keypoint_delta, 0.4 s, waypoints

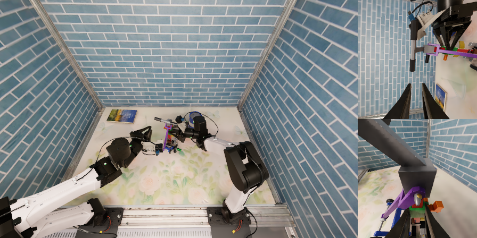R -38 639 444, -91 26 32, 35 4 94, 26. L -134 524 368, 41 13 90, 3 99 -16, 21. Camera 801, 1 77 64, 100 -1 0

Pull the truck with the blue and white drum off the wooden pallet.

R502494501553499613550496556 L484456509486498507485507506
